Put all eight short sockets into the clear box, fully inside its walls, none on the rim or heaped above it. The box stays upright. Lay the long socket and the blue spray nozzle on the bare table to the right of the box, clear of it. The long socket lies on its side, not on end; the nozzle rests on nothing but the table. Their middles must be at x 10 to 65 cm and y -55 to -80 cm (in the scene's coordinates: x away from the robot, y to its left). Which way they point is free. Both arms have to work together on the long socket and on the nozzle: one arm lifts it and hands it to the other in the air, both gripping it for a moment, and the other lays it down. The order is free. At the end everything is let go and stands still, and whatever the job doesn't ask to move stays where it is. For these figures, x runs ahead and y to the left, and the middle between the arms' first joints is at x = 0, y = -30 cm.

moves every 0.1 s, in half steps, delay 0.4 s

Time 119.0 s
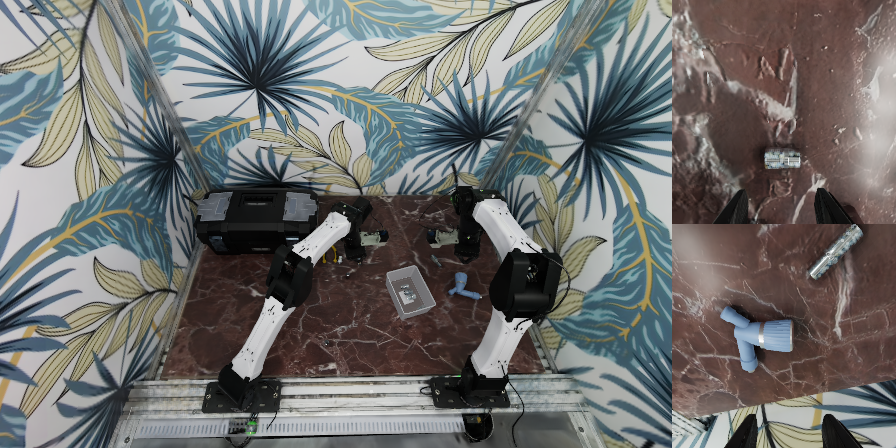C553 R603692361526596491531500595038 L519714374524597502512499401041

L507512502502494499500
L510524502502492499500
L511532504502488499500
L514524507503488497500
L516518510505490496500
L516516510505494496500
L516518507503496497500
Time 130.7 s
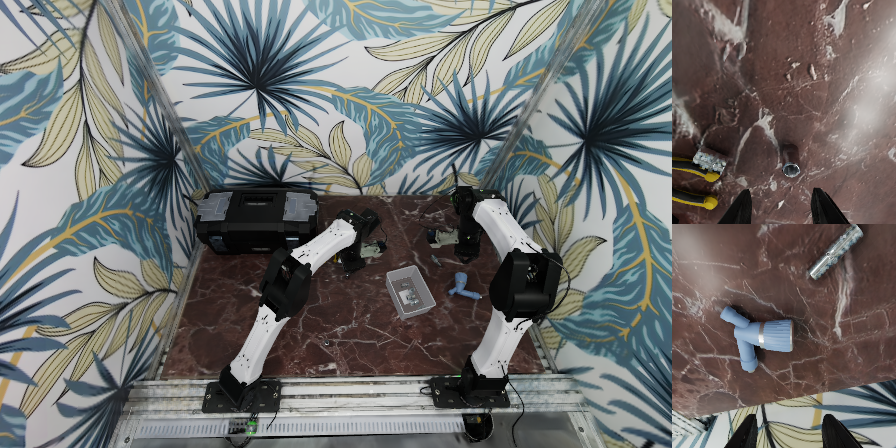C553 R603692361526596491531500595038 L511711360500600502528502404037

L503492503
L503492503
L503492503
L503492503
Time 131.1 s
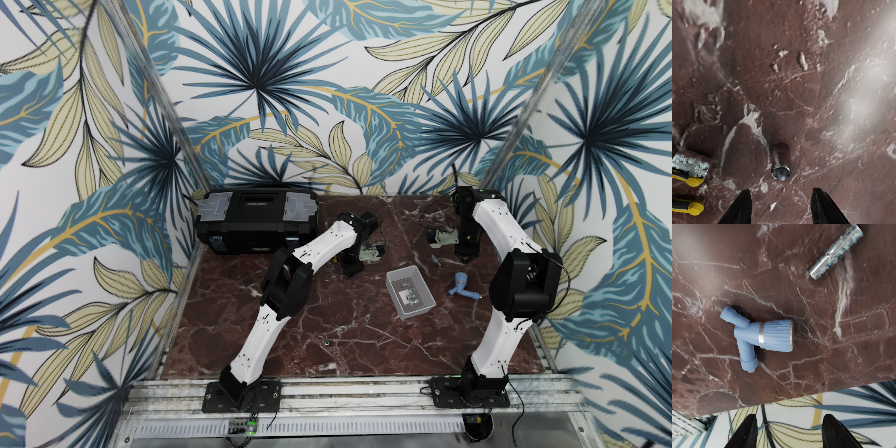C553 R603692361526596491531500595038 L510713358498600498527499404037

L503492503
L501494502
L501494502
L501510502
L503522503
L501530504
L504526507
L504526507
L504524507
L504524507
L504522507
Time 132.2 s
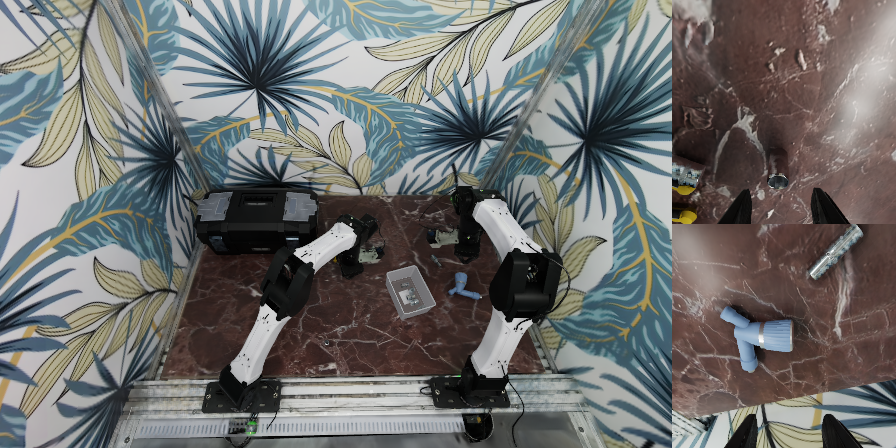C553 R603692361526596491531500595038 L510715358498600498527499404037

L502524506
L501528504
L501524504
L501520504
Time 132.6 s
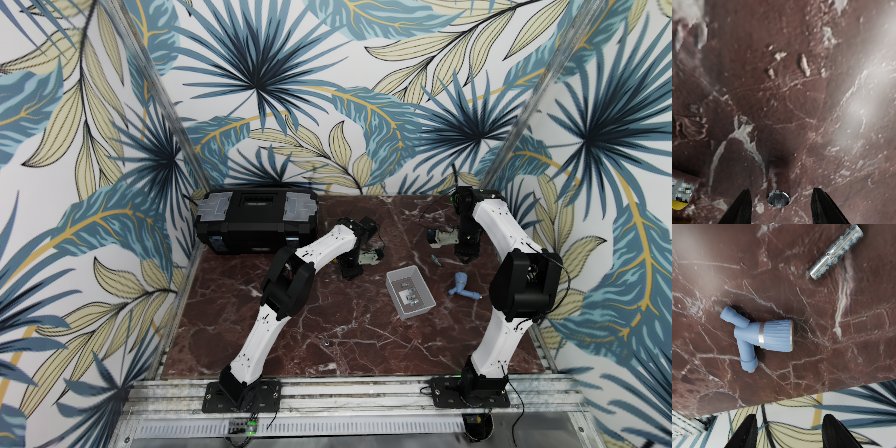C553 R603692361526596491531500595038 L510718358498600499527499404037

L500518503
L498518501
L498516501498500501493
L498516501498500501493
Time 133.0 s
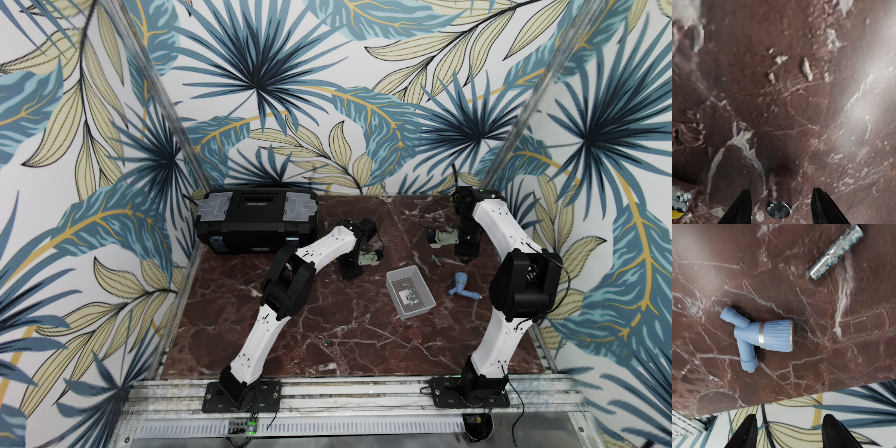C553 R603692361526596491531500595038 L510719358499600499527499404037

L498514501498500501486
L497514500498500501486
L499514498498500501486
L499512498498500501489
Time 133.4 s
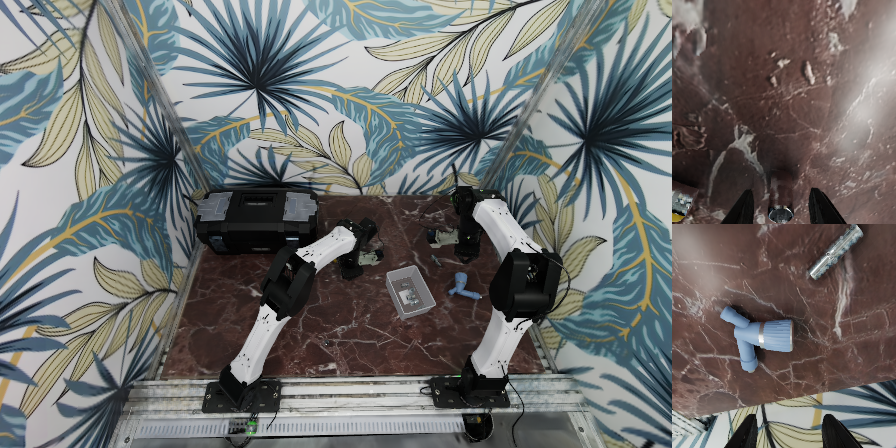C553 R603692361526596491531500595038 L510720358499600500527500404031

L499508498498500501491
L499506498498500501491
L499506498498500501495
L499506498498500501495
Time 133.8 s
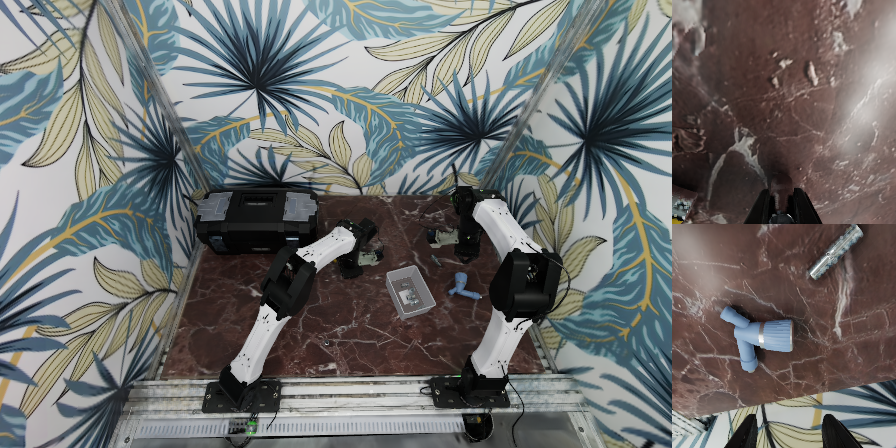C553 R603692361526596491531500595038 L510720358499600500527500404014

L499506498498500501495
L500506500
L500506500
L500506500
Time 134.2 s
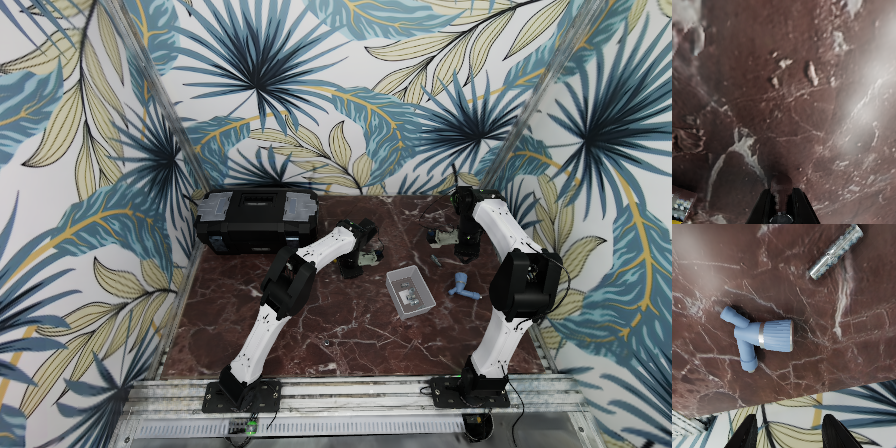C553 R603692361526596491531500595038 L510721358499600499527500404013

L499506498
L499506498
L499504498
L499504498
L499504498
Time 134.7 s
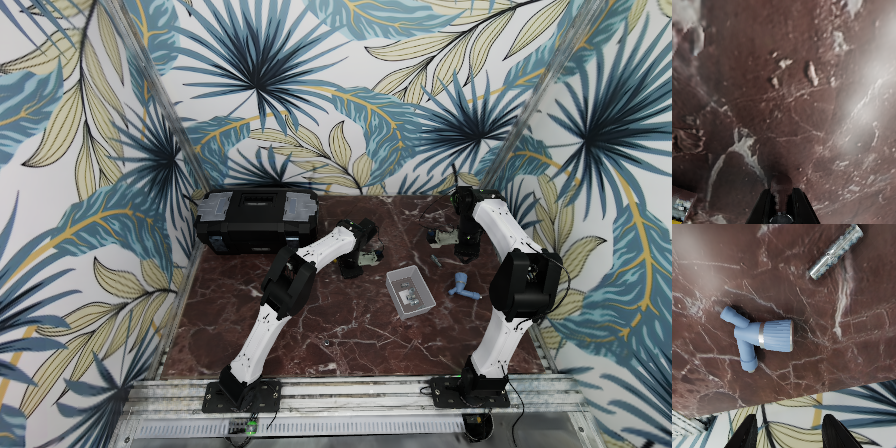C553 R603692361526596491531500595038 L510721358499600499527500404014

L499504498
L499504498
L499504498
L499504498
L508460494502500496490
L517416489502500490490
L540378482506502482490
L559346476509502474490
L550364476510502475490
L563356462511500472490
L573344459512500468490
L561364469512498471490
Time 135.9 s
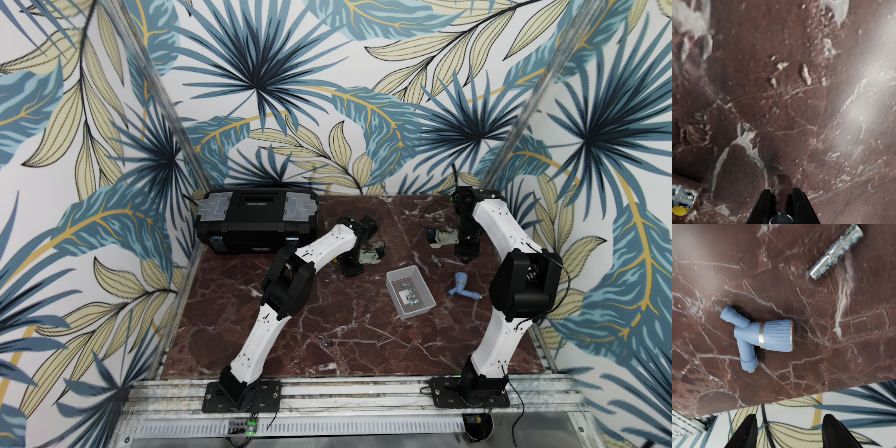C553 R603692361526596491531500595038 L513715358502600499526498404013

L567374464511498470490
L566390460509498471490
L578392459511498470490
L564402467511498472490
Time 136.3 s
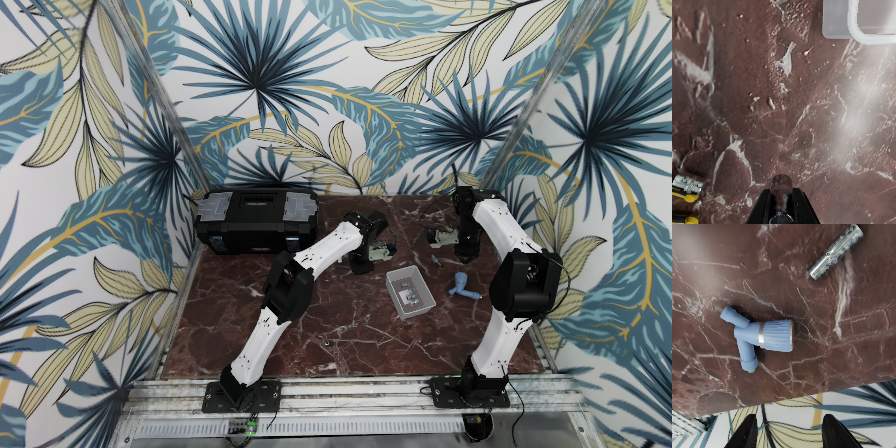C553 R603692361526596491531500595038 L521705355510600501524498403013

L568414466509498474490
L572428467508496475490
L588430467509496471490
L576438472508498475490
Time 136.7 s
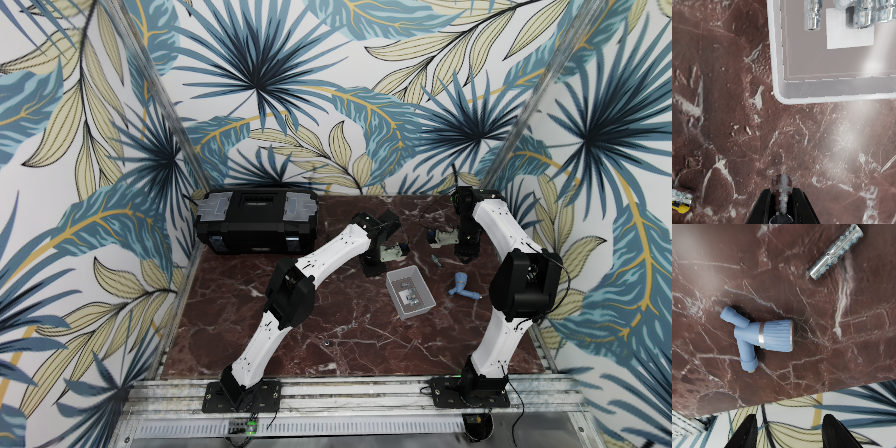C553 R603692361526596491531500595038 L532698349518598502522497403013

L575464471505498478490
L576482475502496480490
L584490473502496480490
L571478476502498480490
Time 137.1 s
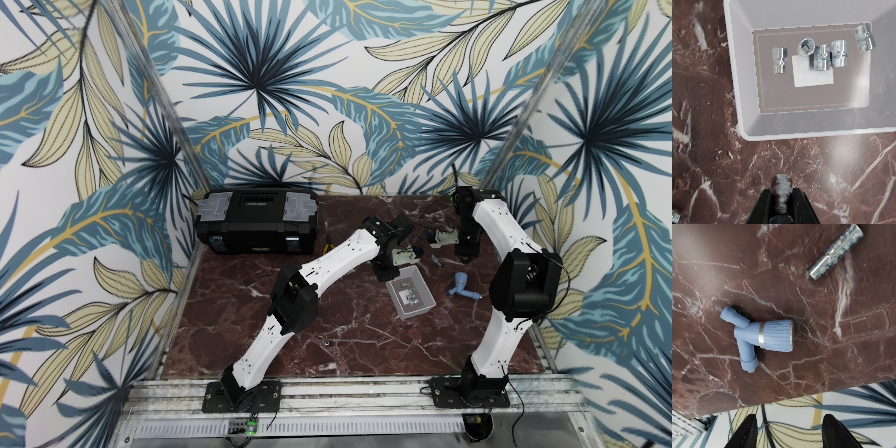C553 R603692361526596491531500595038 L540695344524597503522498402013

L569482476503498479490
L567488480505498478490
L573500480503498476490
L566518478503498479490
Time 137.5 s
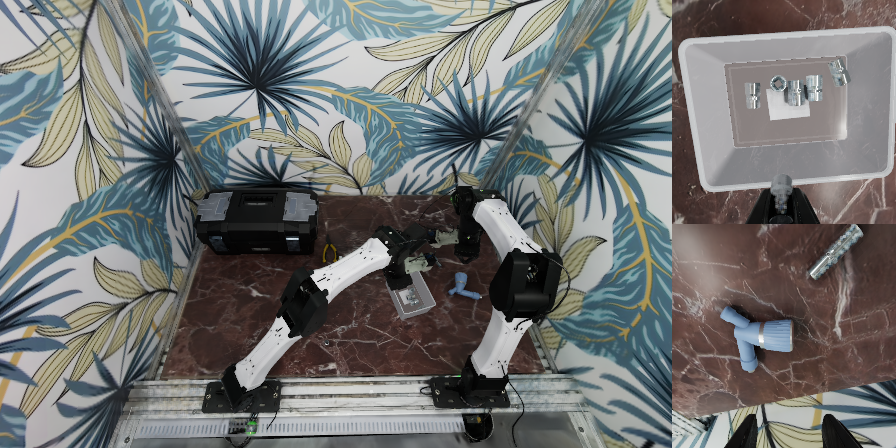C553 R603692361526596491531500595038 L551701339527596501521495402013

L555520482502498480490
L545508491503498482490
L543486501506498479490
L538478502506498479490
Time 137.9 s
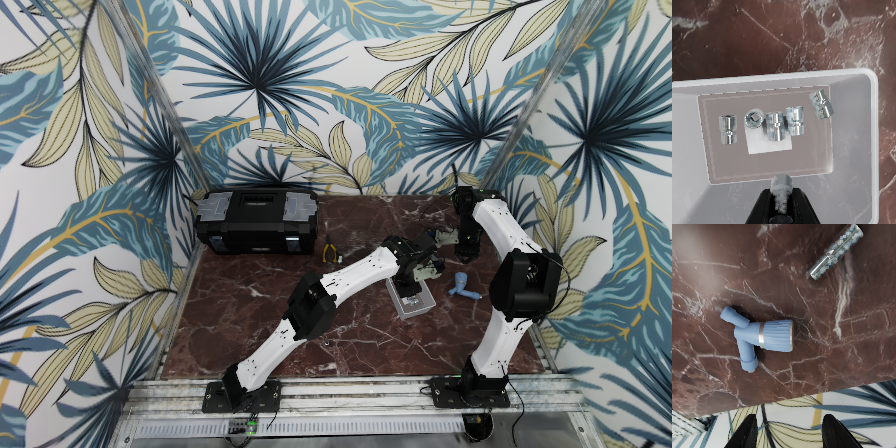C553 R603692361526596491531500595038 L558707336531595500521494402013

L534478497504498480490
L531476497504500483490
L531472497504500483490
L525472495504500486490
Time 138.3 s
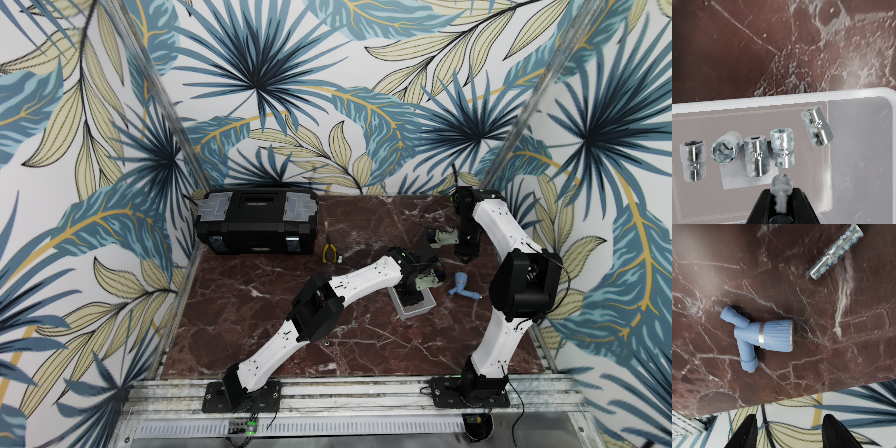C553 R603692361526596491531500595038 L560714335532595500521493402013

L520478493502500487490
L518484493502500490490
L513490491501500492490
L509490489502500493490
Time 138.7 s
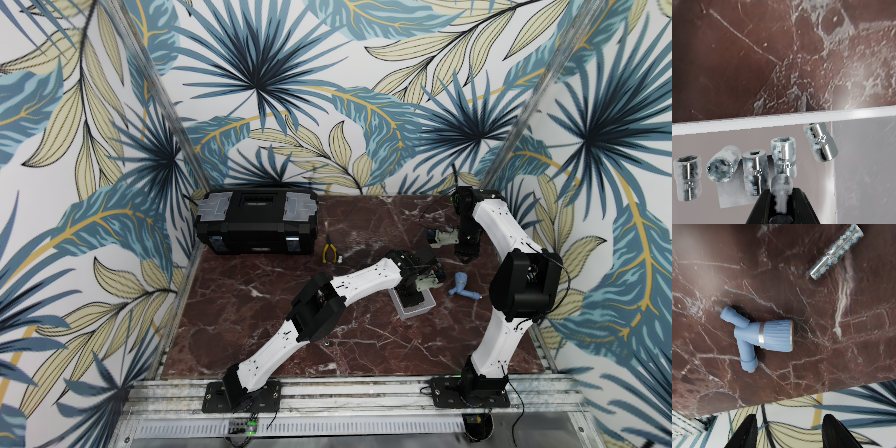C553 R603692361526596491531500595038 L562716335536593500521492402013

L507488489
L504488489
L502488490500498500514
L501488489500498500512
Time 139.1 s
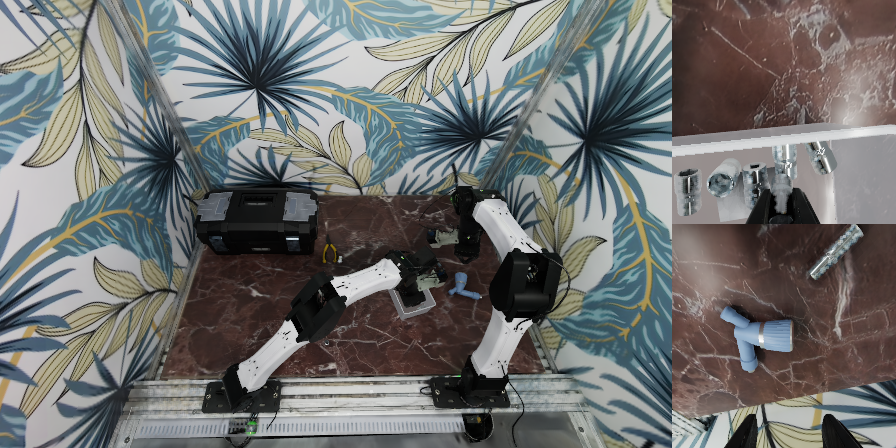C553 R603692361526596491531500595038 L564716336539592501520492402013

L502488490500498500510
L505480493
L507472499503498495500
L507472505503498495500
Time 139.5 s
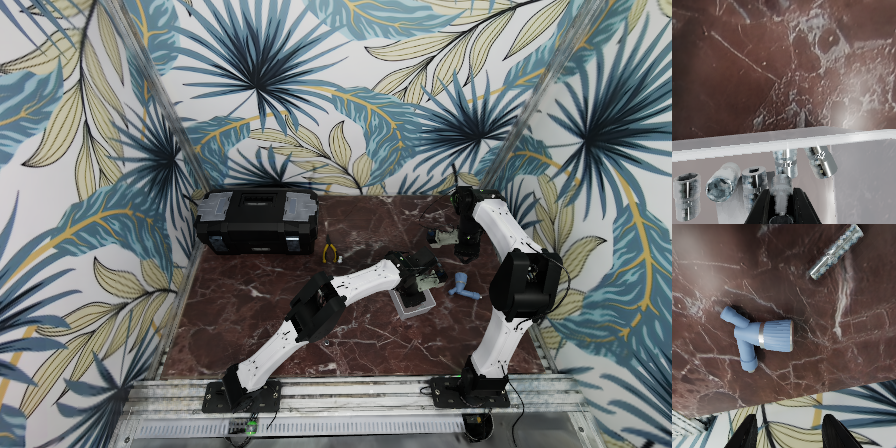C553 R603692361526596491531500595038 L563717335539592500520492402025

L505474506503498495500
L505474506503500495500
L505474506503500495500
L505474506503500495500
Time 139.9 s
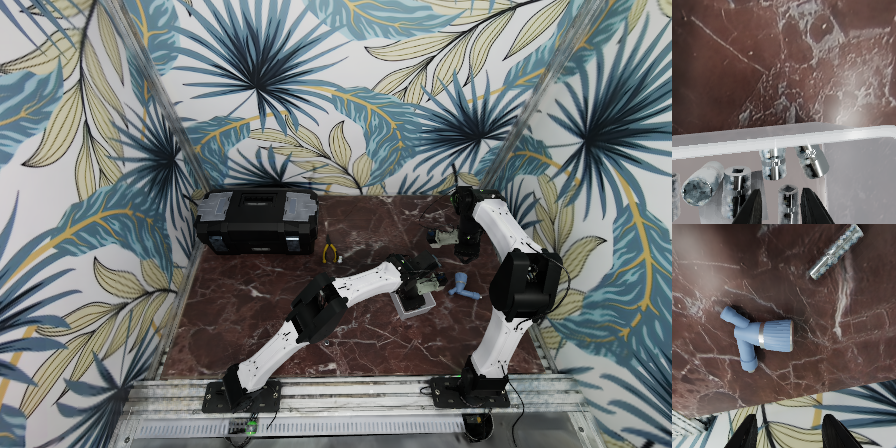C553 R603692361526596491531500595038 L563718333538593499520491402025

L505476506503500495500
L504480505
L504488505
L503496503
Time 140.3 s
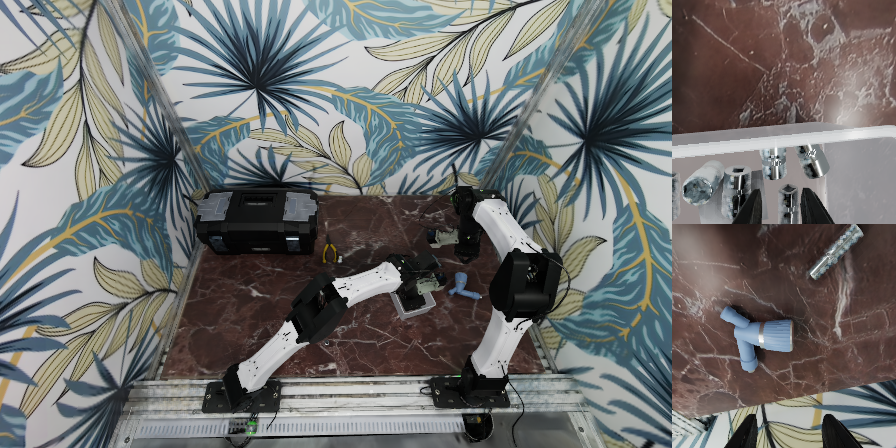C553 R603692361526596491531500595038 L563718334538592499521491403025

hold
hold
hold
hold
